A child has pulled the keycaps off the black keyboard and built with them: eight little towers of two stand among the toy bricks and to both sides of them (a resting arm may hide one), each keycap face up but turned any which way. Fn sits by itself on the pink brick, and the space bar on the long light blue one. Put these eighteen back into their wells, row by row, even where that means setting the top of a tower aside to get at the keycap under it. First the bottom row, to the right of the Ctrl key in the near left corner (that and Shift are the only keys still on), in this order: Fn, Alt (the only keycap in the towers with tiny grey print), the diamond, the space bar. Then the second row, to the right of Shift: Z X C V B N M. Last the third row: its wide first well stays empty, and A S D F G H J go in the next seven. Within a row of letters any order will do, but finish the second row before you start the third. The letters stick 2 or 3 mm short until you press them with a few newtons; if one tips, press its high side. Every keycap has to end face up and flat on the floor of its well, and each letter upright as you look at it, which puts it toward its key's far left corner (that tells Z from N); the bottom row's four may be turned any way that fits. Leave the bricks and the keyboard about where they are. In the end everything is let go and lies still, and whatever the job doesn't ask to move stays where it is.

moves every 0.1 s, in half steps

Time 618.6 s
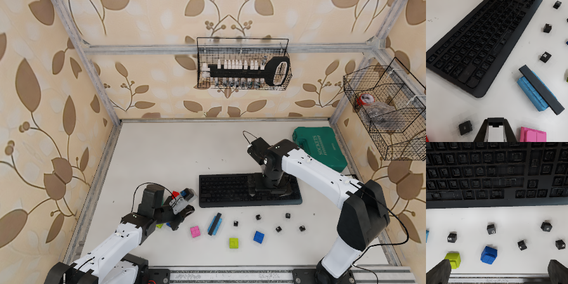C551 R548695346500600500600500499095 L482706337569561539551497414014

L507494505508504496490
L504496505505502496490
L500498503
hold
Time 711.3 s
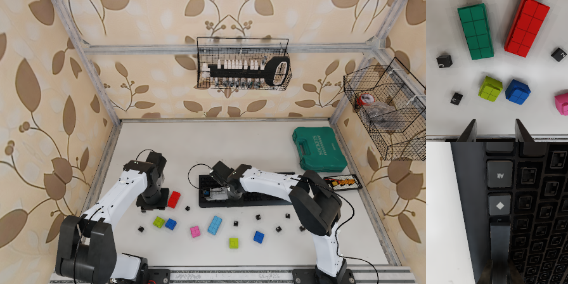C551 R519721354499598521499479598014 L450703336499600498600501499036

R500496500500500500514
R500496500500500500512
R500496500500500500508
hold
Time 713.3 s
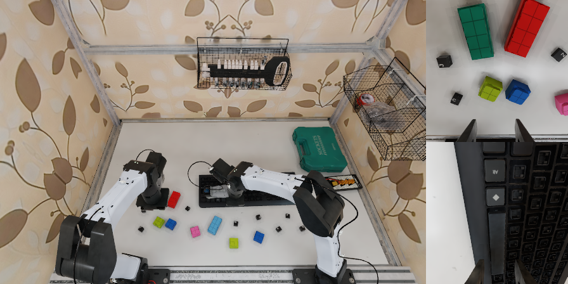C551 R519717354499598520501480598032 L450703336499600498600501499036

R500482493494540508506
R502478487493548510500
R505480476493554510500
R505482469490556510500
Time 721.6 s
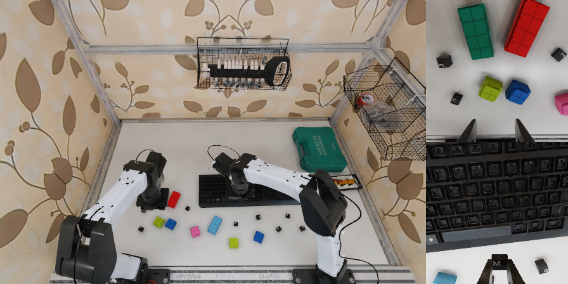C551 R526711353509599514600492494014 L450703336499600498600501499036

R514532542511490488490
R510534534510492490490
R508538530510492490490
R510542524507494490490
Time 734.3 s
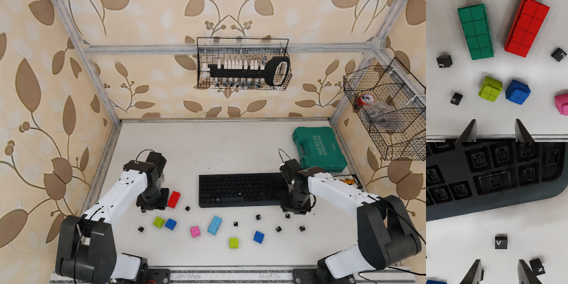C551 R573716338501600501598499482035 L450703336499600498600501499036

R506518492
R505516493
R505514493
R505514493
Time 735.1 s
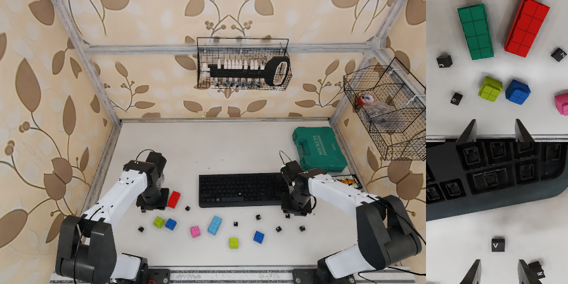C551 R574718338501600501598499482035 L450703336499600498600501499036

R498504499
R500504497
R500504497
R500504497
hold
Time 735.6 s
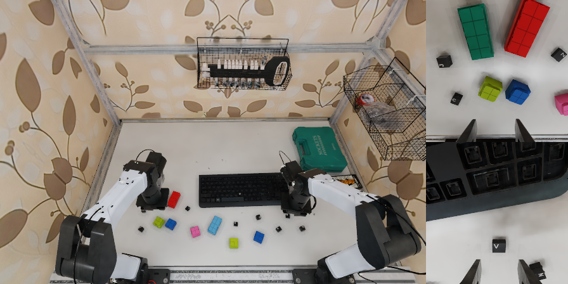C551 R574718338500600500598500482035 L450703336499600498600501499036

hold
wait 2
R500508500
R499514502
R499518502
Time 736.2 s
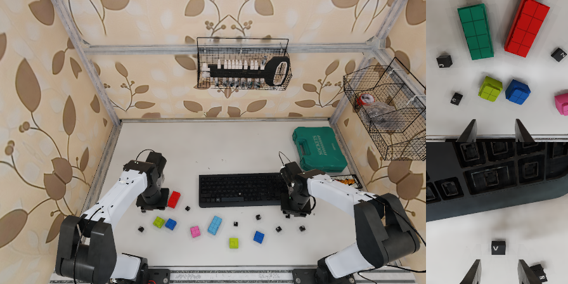C551 R574719337501600499598499482035 L450703336499600498600501499036

R498518503
R498516506
R498516506
R498514506
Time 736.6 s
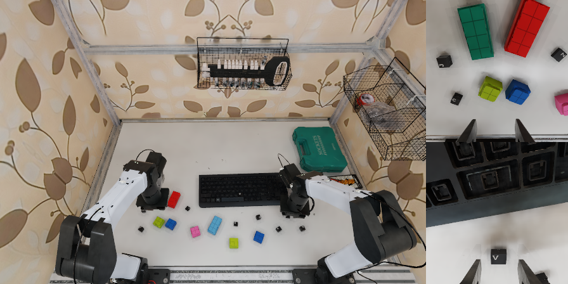C551 R574722337501600499598499482035 L450703336499600498600501499036

R499510504
R499504504
R499500504
hold
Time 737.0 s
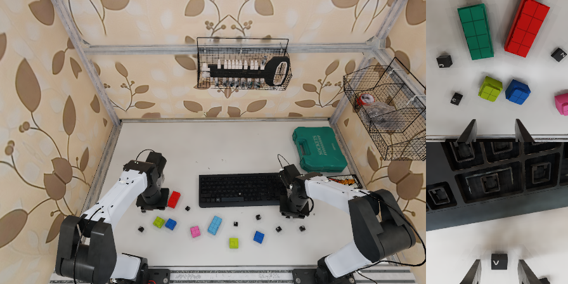C551 R574723337501600499598499482035 L450703336499600498600501499036

hold
hold
R499500502502502501464
R499500502502502501464
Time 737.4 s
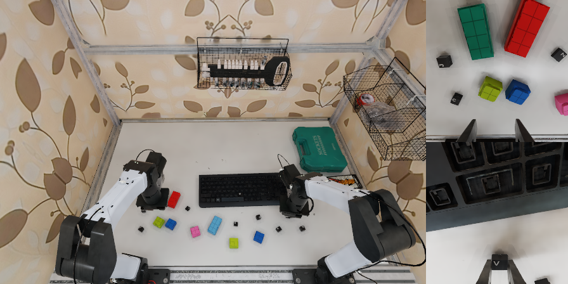C551 R574723338500600500598499482015 L450703336499600498600501499036

R500500500500502500485
R500500500500500500487
R500500500500500500487
R500500500500500500487
R500474500
R500448500
R499448502
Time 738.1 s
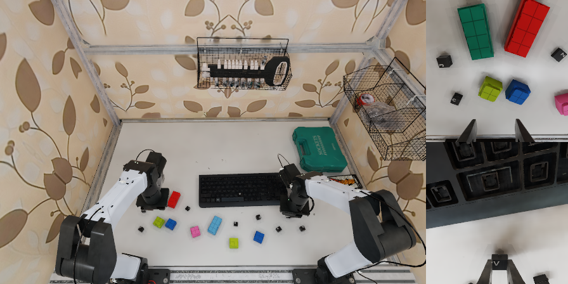C551 R574721338500600499598499482014 L450703336499600498600501499036

R498456506
R500474500
R501484496
R500486500
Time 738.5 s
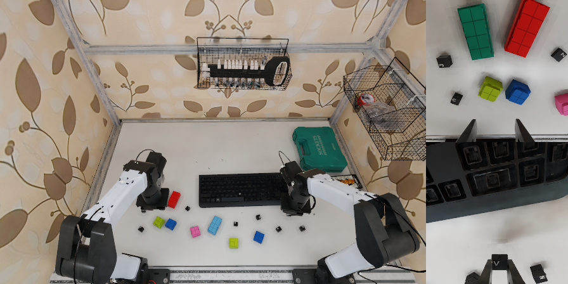C551 R574719338500600499598499482014 L450703336499600498600501499036

R499484502
R499486504
R498488506
R498494503
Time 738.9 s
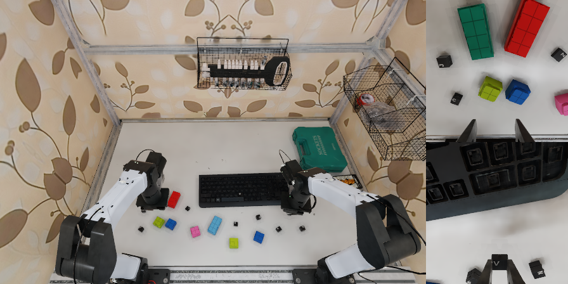C551 R574717338500600500598500482014 L450703336499600498600501499036

hold
hold
hold
R481484509503498500490
R462470515507496497490
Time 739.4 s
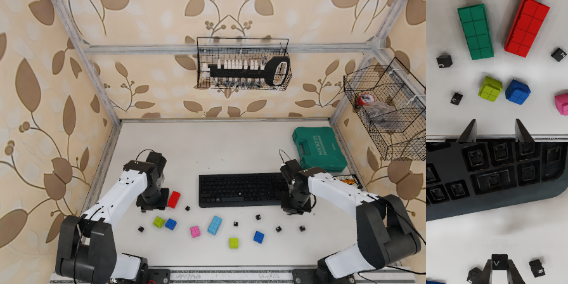C551 R573717338500600500598500482014 L450703336499600498600501499036

R435466525511492495490
R424474527510492493490
R423488526507496490490
R454504516501500488490
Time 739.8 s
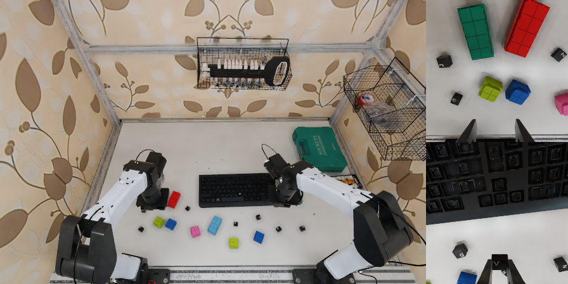C551 R559710343499600507599501489014 L450703336499600498600501499036

R454508516501500488490
R449508520504500488490
R428506529506496487490
R447508523505498489490
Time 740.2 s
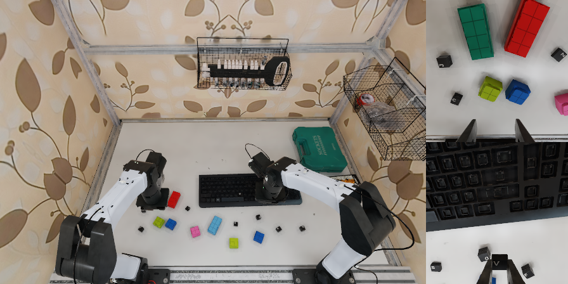C551 R549709347502600509600499491014 L450703336499600498600501499036

R448510525505498489490
R447514526506500487490
R428516532506496487490
R445516522505496489490
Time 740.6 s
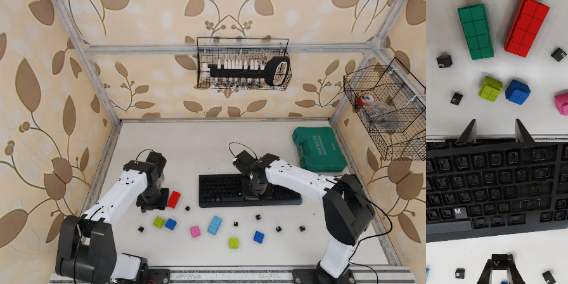C551 R538709351504599512600497493014 L450703336499600498600501499036

R449518520506498487490
R448520522508498486490
R429524531508496486490
R448524522506496487490
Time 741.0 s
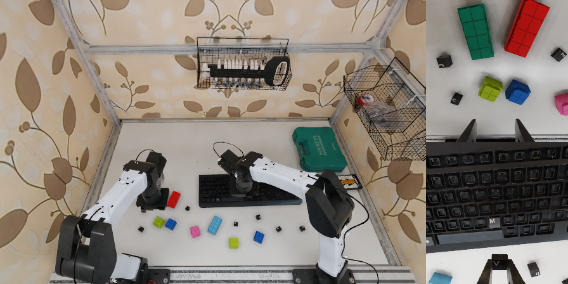C551 R527710355506599516600495495014 L450703336499600498600501499036

R457528519505496486490
R467528516505496486490
R462530519505496486490
R464532513505496486490
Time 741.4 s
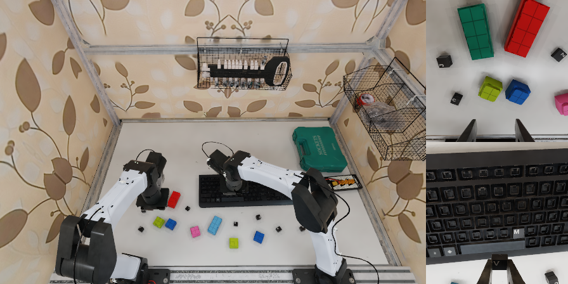C551 R520711358507598518600493496014 L450703336499600498600501499036

R473530510505496486490
R483532507505496486490
R488532506504496488490
R491534506504496488490
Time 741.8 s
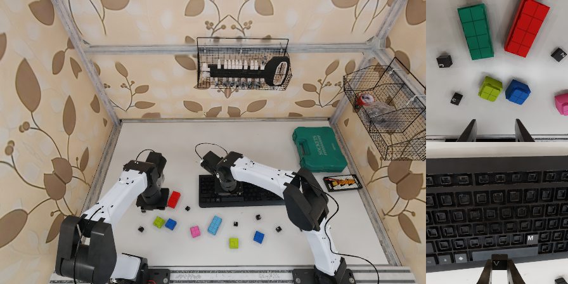C551 R516713359509598520600491498014 L450703336499600498600501499036

R491534506504496488490
R491534506505496489490
R489536505505496489490
R492532504504496491490
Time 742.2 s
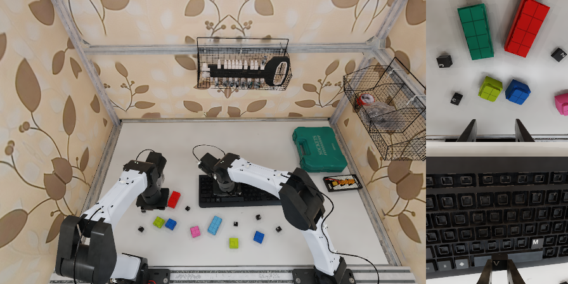C551 R515715359511597521599489499014 L450703336499600498600501499036

R494528505504498491490
R497524505503498492490
R497522505505498493490
R498522503503498492490
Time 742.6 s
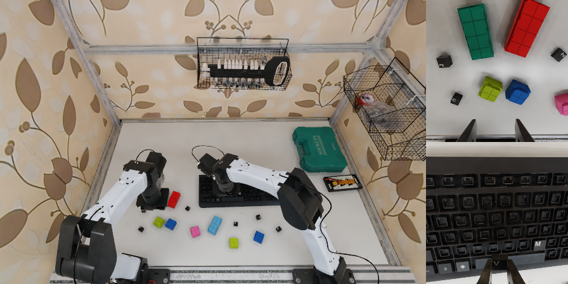C551 R515716360512597521599488499014 L450703336499600498600501499036

R498522503503498492490
R496520502502498494490
R499512502
R498502503
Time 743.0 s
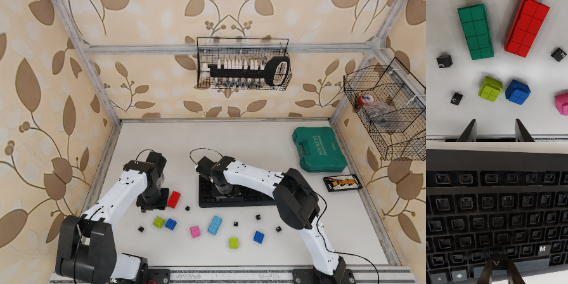C551 R515719359515597522599485500014 L450703336499600498600501499036

R498498503
hold
hold
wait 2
R498504499500500500505
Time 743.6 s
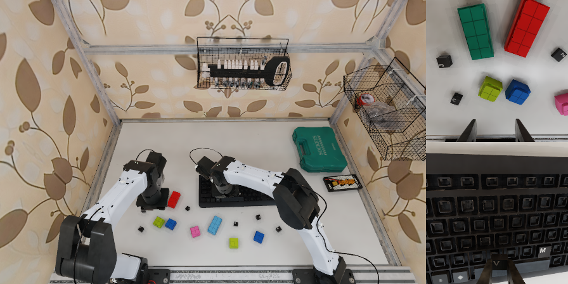C551 R515718360515596522599485500014 L450703336499600498600501499036

R498510499
R497512500
R498512499
R501512498
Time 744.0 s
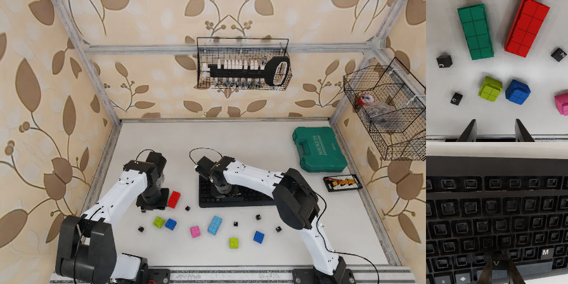C551 R514719360514596523599486500014 L450703336499600498600501499036

R502510497
R502508497
R503508495
R503508495
R503508495
R505508496
R505508496
R504506498
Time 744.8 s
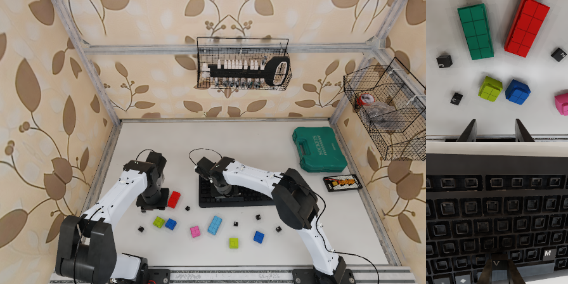C551 R514720360514596523599485500014 L450703336499600498600501499036

R504504498
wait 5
R500500497
R496502495
R495502494
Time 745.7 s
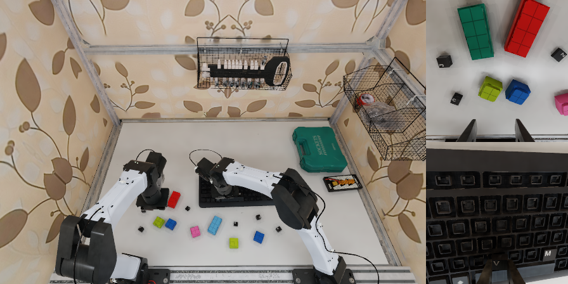C551 R514720360515596522599485500014 L450703336499600498600501499036

R495502494
R496502495
R497502498
R497502498
R497500498
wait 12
R497504498
R498506496
R500508497494500505500
R500508497491500509500
R501510498485498514500
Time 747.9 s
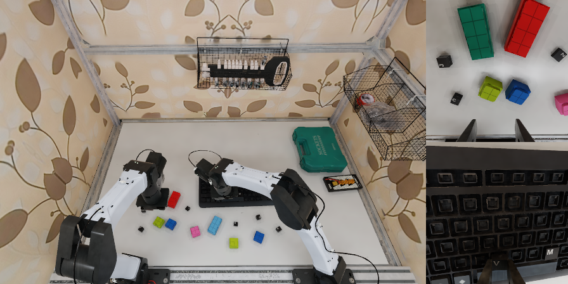C551 R514720359515596522599485500014 L450703336499600498600501499036

R503510500480498518500
R503510500477498523500
R501506498475498524500
R501506498478496524500
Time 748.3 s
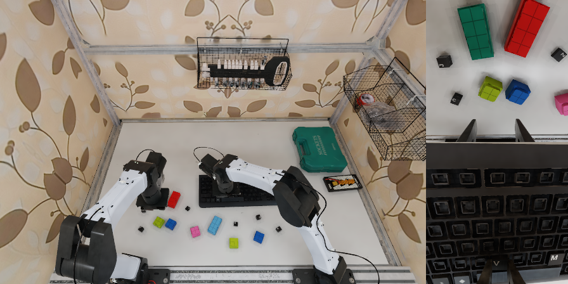C551 R514721360507599513600493500014 L450703336499600498600501499036

R501504498479496522500
R501504498486496517500
R501504498492498511500
R501502498495498507500
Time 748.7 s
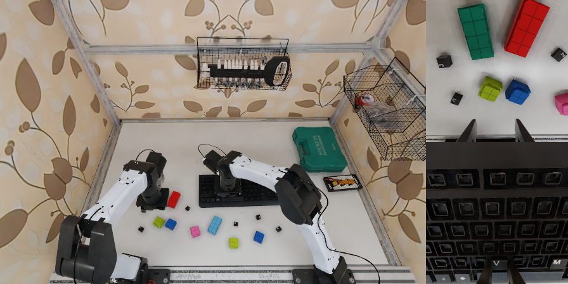C551 R514721360501600507600499501014 L450703336499600498600501499036

R501502498497498505500
R501502498497498505500
R501502498498498506500
R501502498498498506500
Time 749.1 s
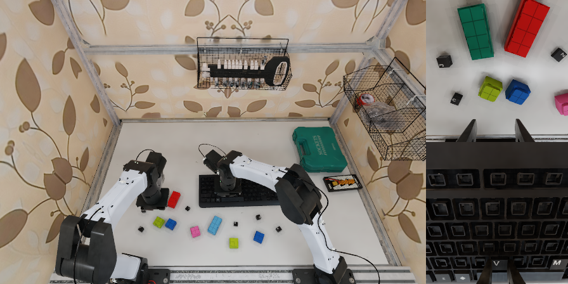C551 R514721360501600507600499501014 L450703336499600498600501499036

hold
hold
hold
hold
R500500500499500502514
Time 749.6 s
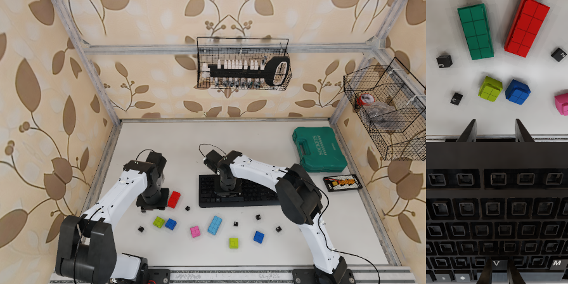C551 R514721360500600507600500501014 L450703336499600498600501499036

R500496500500500500512
R502496501500500500508
R505496503
R505482503
R506468502
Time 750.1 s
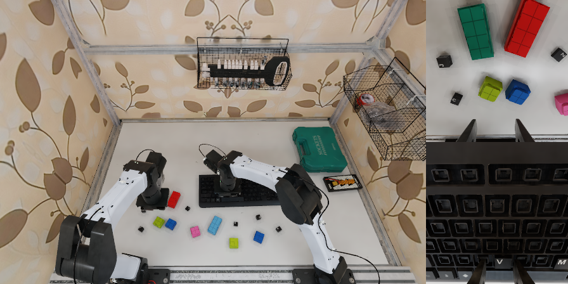C551 R513721359499600505600501501026 L450703336499600498600501499036

R505468503
R504470505
R504474505
R505476506
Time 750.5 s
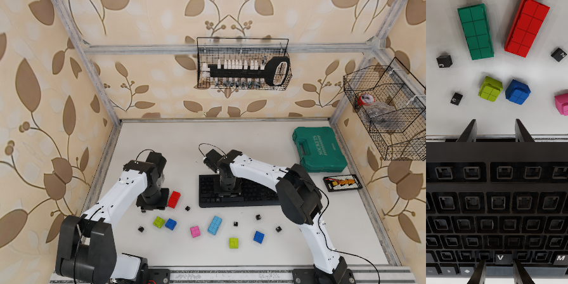C551 R513721359499600504600501501026 L450703336499600498600501499036

R503476507
R503476507
R503478507
R503484507
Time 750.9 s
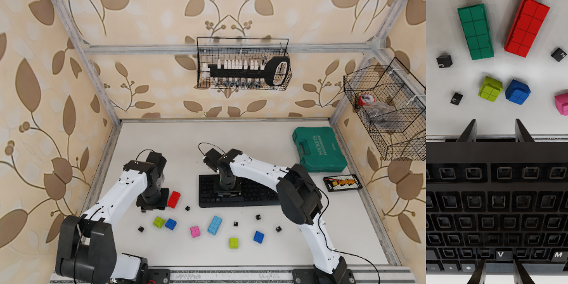C551 R513720359499600504600501501026 L450703336499600498600501499036

R504486505
R503486507
R501486506
R499488504
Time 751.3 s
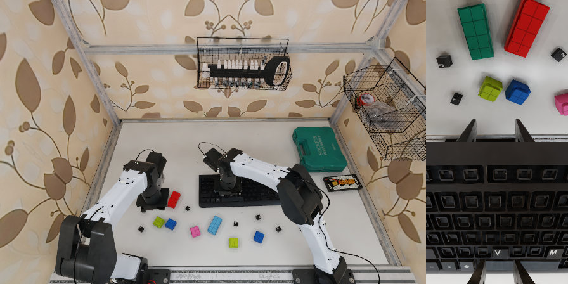C551 R514718359500600505600500501026 L450703336499600498600501499036

R498492503
hold
hold
hold
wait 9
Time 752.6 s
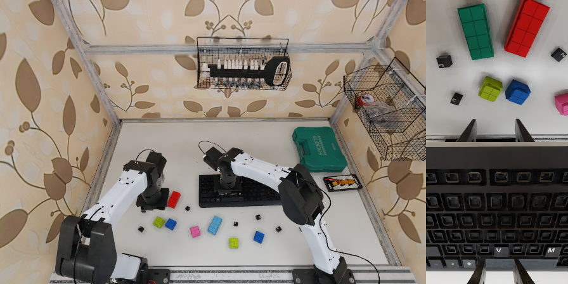C551 R513717360499600506600501501026 L450703336499600498600501499036

R516482494498500499510 L479500488500512500500
R533460489498502499510 L459500475500526500500
R557450482498502499506 L441508463500536500500
R579450475 L438516456500542500500
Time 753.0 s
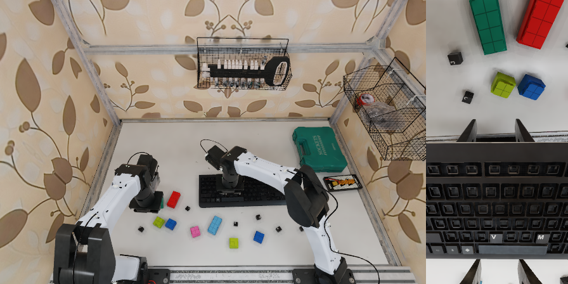C551 R516712357498600507600501502035 L443704333499600498600501492036

R594460471 L439524454500546500500
R574482482495500497500 L458520470500538500500
R572490482494500498500 L468526480501538498500
R575496477494498498500 L472534488503540500500
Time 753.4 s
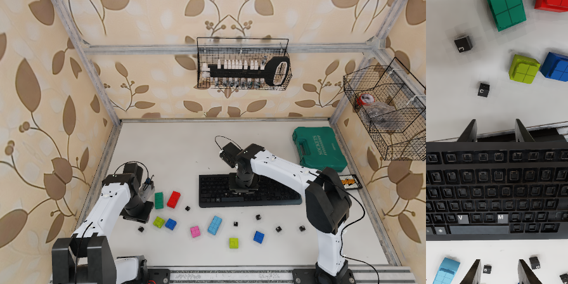C551 R529707354500600506600500500035 L436708327499600496597500476036

R590494470494498498500 L468548482503542500500
R566490480 L475534490506534499500
R563490484498500503500 L486528500507532500500
R568498480 L491526509507532500500
